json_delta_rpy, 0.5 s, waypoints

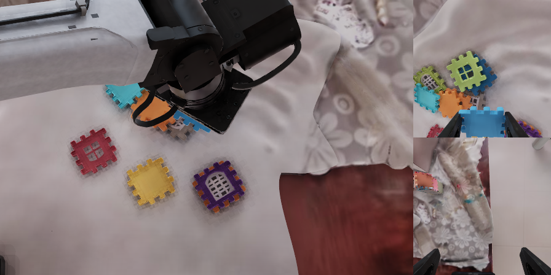R 270 -438 310, 45 2 -89, 1 -100 -2, 95. L 181 40 64, 25 -1 -97, -60 -79 -15, 50. Camera -118 13 711, 36 4 -93, -11 -99 -9

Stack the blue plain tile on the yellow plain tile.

{"right": {"position": {"x": -0.1, "y": 0.0, "z": 0.2}}, "left": {"position": {"x": -47.1, "y": 41.8, "z": -2.2}, "rotation": {"roll": 1.6, "pitch": 10.2, "yaw": -18.9}, "grip": 0.42}}
